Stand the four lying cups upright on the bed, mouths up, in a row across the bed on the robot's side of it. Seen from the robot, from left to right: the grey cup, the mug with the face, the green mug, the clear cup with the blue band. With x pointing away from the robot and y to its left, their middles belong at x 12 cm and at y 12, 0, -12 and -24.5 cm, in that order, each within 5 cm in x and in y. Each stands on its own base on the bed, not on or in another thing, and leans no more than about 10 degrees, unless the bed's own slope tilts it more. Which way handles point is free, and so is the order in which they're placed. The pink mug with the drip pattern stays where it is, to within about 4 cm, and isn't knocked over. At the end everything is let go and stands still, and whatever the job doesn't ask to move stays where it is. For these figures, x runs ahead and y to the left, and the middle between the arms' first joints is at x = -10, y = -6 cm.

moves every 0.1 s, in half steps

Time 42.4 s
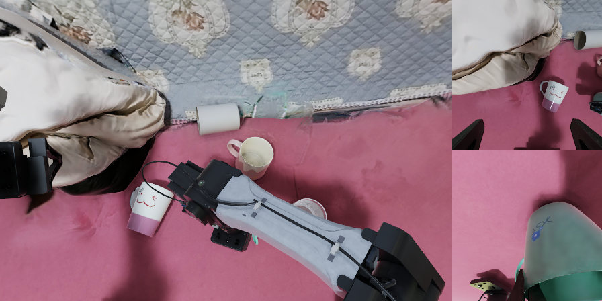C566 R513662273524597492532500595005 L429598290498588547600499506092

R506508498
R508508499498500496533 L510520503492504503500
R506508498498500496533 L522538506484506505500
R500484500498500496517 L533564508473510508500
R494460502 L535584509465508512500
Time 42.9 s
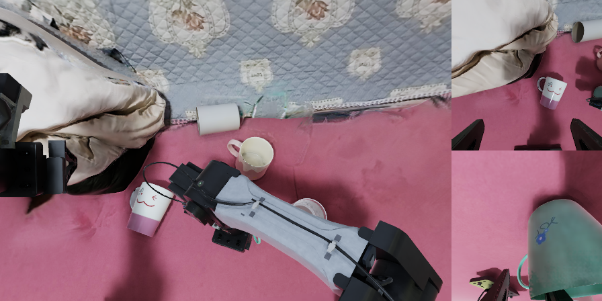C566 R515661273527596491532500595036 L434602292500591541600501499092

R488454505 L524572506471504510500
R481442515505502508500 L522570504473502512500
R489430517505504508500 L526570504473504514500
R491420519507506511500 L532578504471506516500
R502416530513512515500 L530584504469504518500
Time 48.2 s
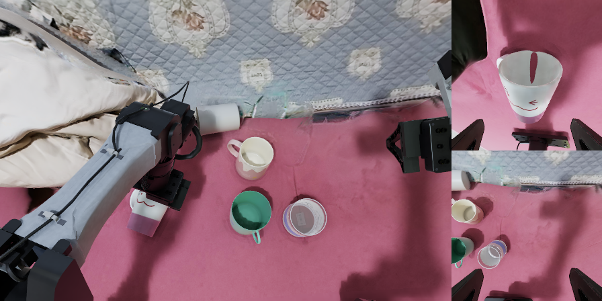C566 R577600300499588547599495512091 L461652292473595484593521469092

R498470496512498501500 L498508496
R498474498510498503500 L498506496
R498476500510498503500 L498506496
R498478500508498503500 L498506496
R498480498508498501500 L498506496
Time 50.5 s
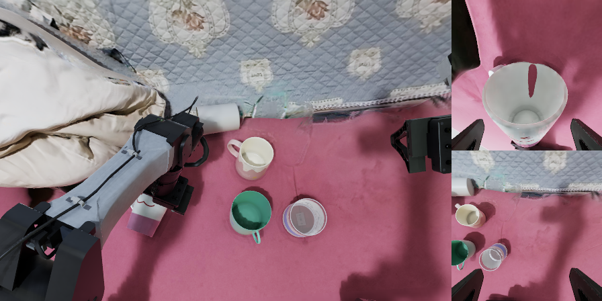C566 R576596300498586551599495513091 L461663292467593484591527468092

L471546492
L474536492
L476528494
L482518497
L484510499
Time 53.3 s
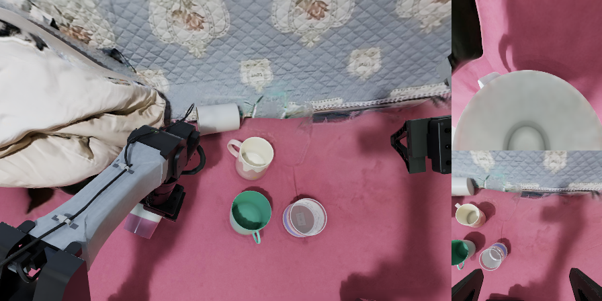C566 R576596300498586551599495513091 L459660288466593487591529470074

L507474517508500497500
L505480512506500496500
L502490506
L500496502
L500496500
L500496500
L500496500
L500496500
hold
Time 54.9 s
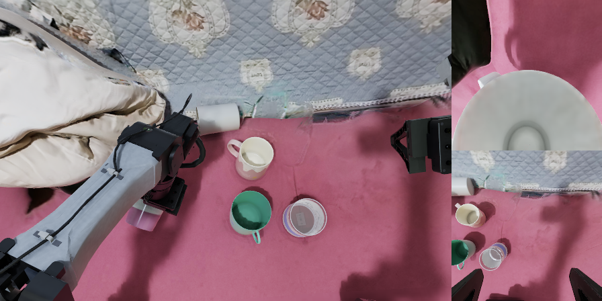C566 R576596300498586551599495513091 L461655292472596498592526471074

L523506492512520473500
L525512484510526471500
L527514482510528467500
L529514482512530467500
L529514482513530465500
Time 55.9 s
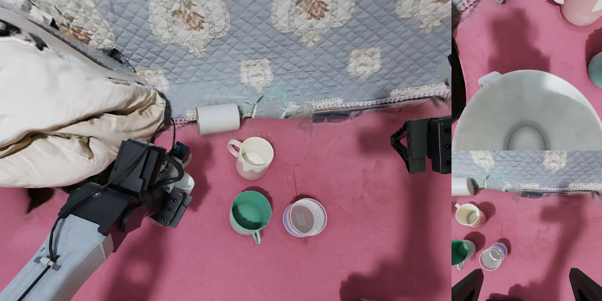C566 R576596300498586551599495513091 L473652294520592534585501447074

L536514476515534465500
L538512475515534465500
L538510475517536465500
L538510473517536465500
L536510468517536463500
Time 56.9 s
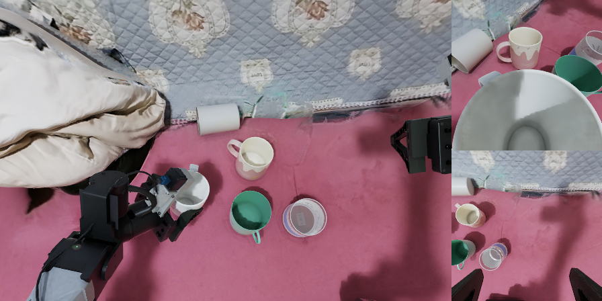C566 R576596300498586551599495513091 L484648291569555547559495420074

L529510452519540465500
L528524450517540465500
L526538448514540467500
L518562447504532476500
L512568451495526484500
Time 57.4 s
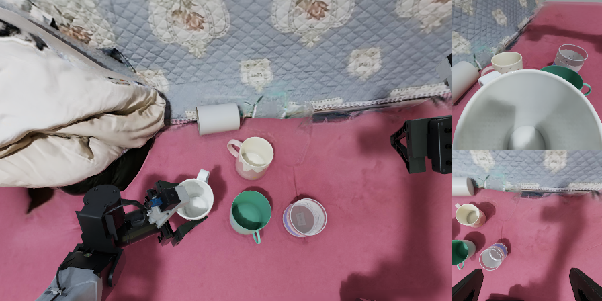C566 R576596300498586551599495513091 L488650289585532542543502410074

L507556458491520489500
L505548464490514493500
L502542470494510494500
L502544472492508495500
L500546470488506497500
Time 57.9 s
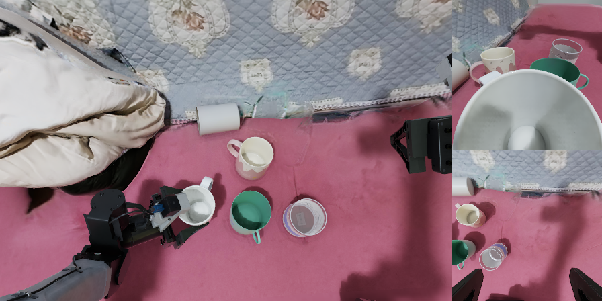C566 R576596300498586551599495513091 L489656288588529538539502408074

L500536472490506497500
L498534472490506497500
L498536472490506497500
L498538472490506497500
L498534472490504499500
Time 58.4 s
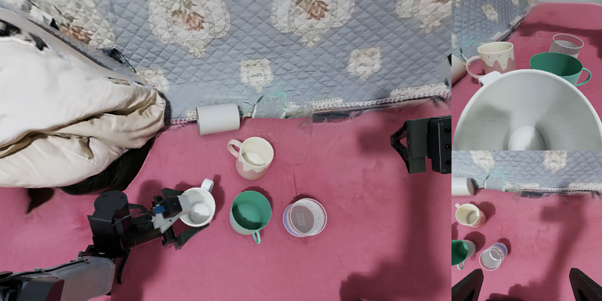C566 R576596300498586551599495513091 L489660287588530537539500408074

L498526472490504499500
L498520474494504498500
L498520474494504498500
L498522474492504499500
L498522474490504499500
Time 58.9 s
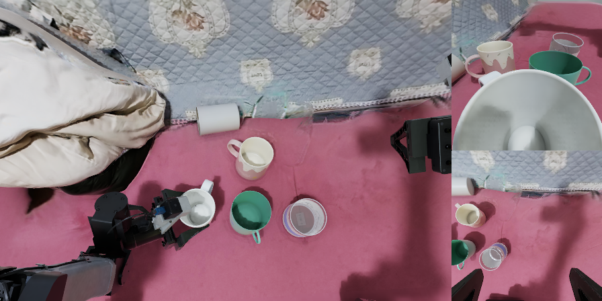C566 R576596300498586551599495513091 L489660287588529537539501408074

L498520474490504499500
L500518476492504497500
L500516476494504498500
L500518476494504498500
L498520474490504499500
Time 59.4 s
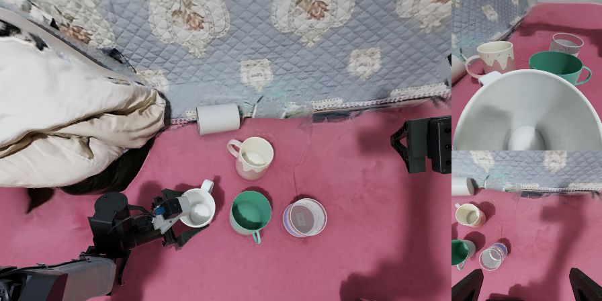C566 R576596300498586551599495513091 L489660287588529537539501408074

L498522474490504499500
L498520474490504499500
L500514478494504498500
L500514478494504498500
L500514478494504498500
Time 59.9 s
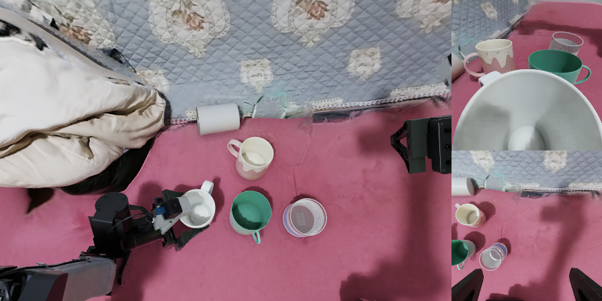C566 R576596300498586551599495513091 L489661287588530537539500408074

L500516476494504498500
L500516476494504498500
L500516478492504499500
L499514480492504499500
L499512482494504498500
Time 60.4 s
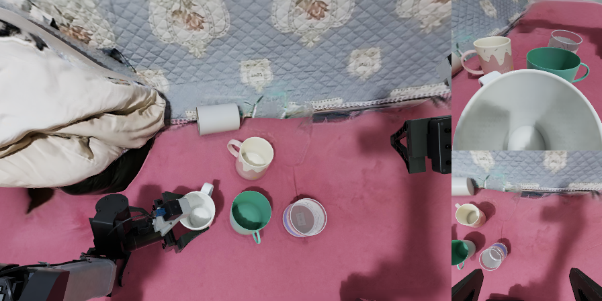C566 R576596300498586551599495513091 L488662286588530537539499408074

L499508484496504498500
L499508484496504498500
L499510482494504498500
L499510482494504498500
L499510482494504498500
L499512484494504500519
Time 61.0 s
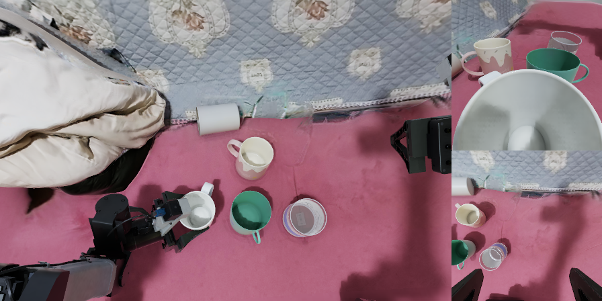C566 R576596300498586551599495513091 L489662286588530536538499408077

L499512484494504500519
L499510486496502500511
L499508488
L499510488
L499510488
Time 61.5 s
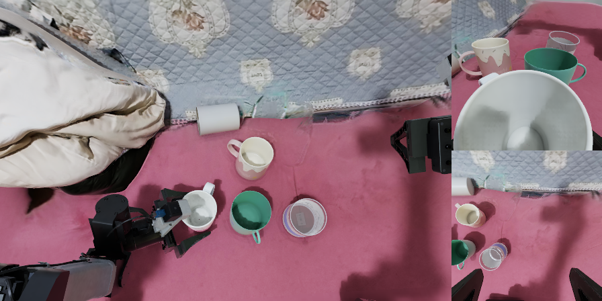C566 R576596300498586551599495513091 L489662285589530536538499407092

L489504487
L479500486494502502500
L469486484
L467466490510506501500
L465450489516508499500
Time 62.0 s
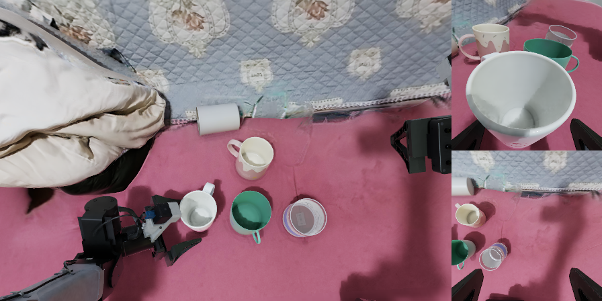C566 R576596300498586551599495513091 L483662281587535534540488409092

L464440493522508498500
L466432496526508498500
L468430496526506500500
L472426500526506502500
L472424502526506506500
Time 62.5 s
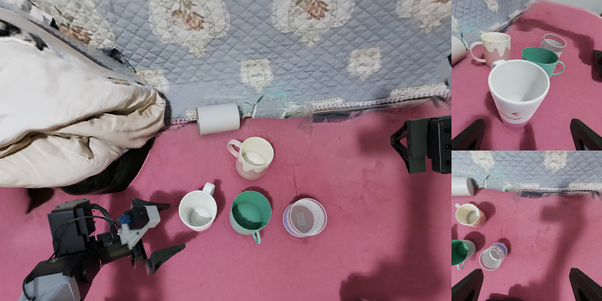C566 R576596300498586551599495513091 L476653277588534534540486410092

L472418522523510512500
L471414540523512520500
L477428569522516526500
L484454583518516531500
L490472587508516533500
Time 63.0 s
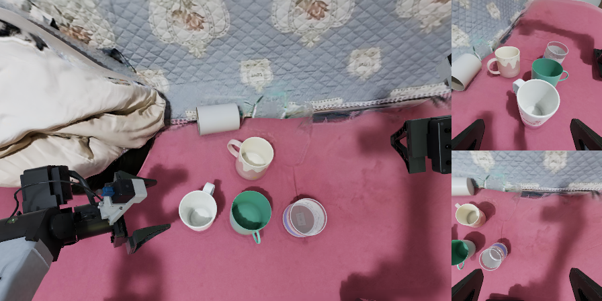C566 R576596300498586551599495513091 L471638287586542530535494407092

L496488556504512524500
L504498560502512524500
L511504567498512526500
L516502585496514528500
L510504563498510522500
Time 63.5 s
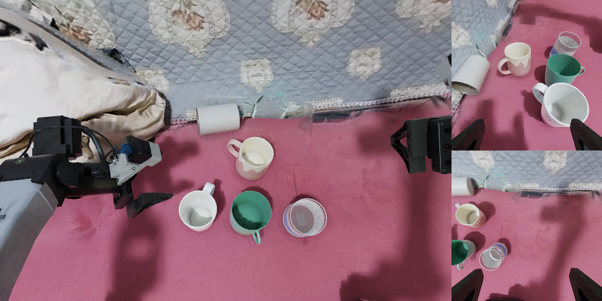C566 R576596300498586551599495513091 L473636301581554523528498404092

L512510563498508522500
L517514569496508524500
L524516584496508526500
L516516561495504520500
L516520561495502520500
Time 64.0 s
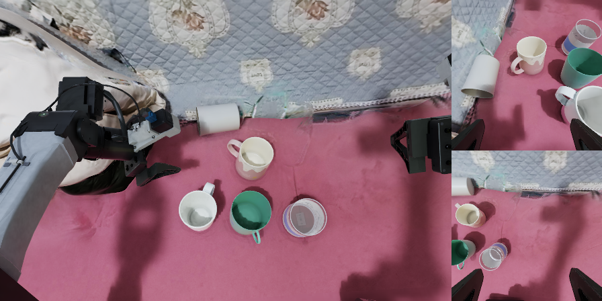C566 R576596300498586551599495513091 L476637314574565517523500403092

L519522570494502522500
L526528582494504524500
L520526560493502518500
L516534559495500518500
L515538565495500520500
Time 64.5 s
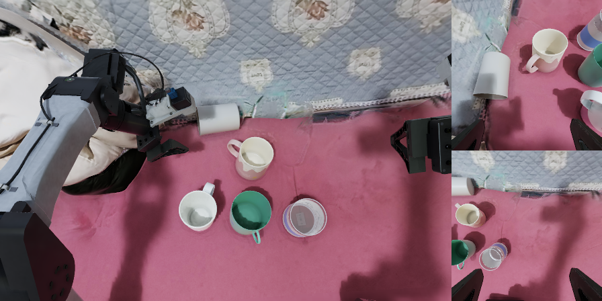C566 R576596300498586551599495513091 L479641328567573514520500402092

L519546578494502522500
L514542555495502518500
L512546553497500518500
L512544553497500518500
L514546555497500518500
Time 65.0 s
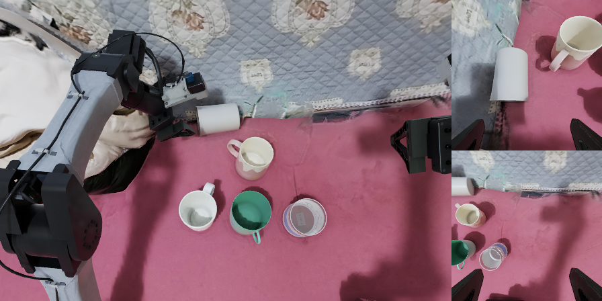C566 R576596300498586551599495513091 L482647340559580513519502402092

L513548543495500516500
L510544535497500514500
L508536529497498510500
L508532523497498510500
L511530517495500508500
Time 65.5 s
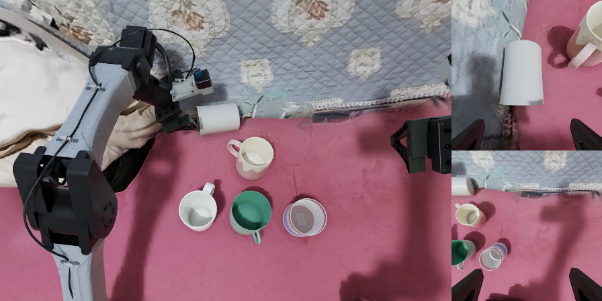C566 R576596300498586551599495513091 L482653347554583512519502402092

L511530515495500508500
L511530515498500506500
L511530513498500506500
L511528513496500506500
L511524511496500506500
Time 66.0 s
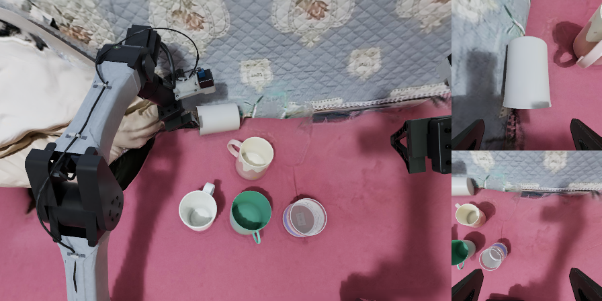C566 R576596300498586551599495513091 L482655349552585512519502402092

L510522507
L510518503
L510516501
L510516501
L510516501
L512516501
L512516501
L510516501
L510516501
L510516501
L510518501
L510518501
L510518499
L510518499
L510518499
L510518499
L510518499
L510518499
L510518499
L510518499
L510518499
L510518499
L510518499
L510518499
L510518499
L520546495492500503500
L530574494490502503500
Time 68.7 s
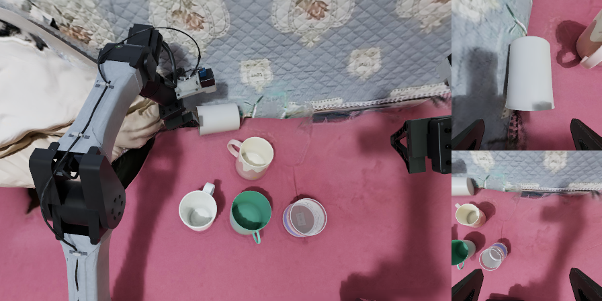C566 R576596300498586551599495513091 L483656350551585513519504402092

L531580492488502505500
L535596484484500505500
L537600489486500505500
L539598489488500505500
L537596487488500505500
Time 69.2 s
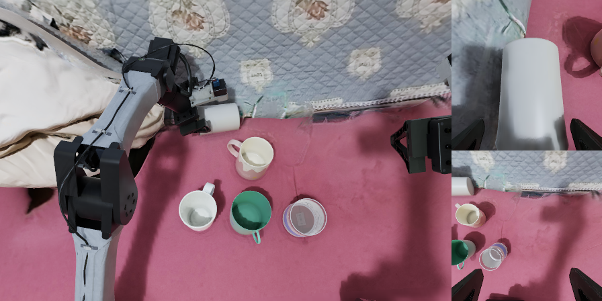C566 R576596300498586551599495513091 L490668352551585511517503402092

L529582486488498505500
L523570486488498503500
L515558485488498503500
L513552485490498503500
L511546485490498503495
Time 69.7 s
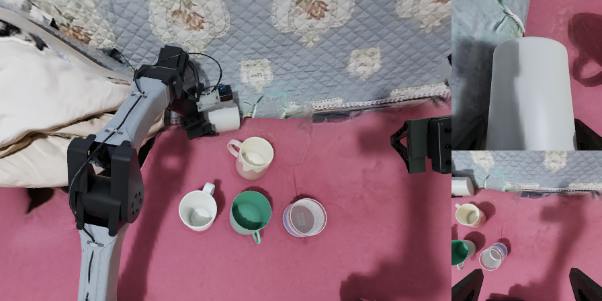C566 R576596300498586551599495513091 L493673352551585511518502402091

L509542483490500503495
L507540482490500505490
L507540482490500505490
L507540482490500505490
L507540482490500503490
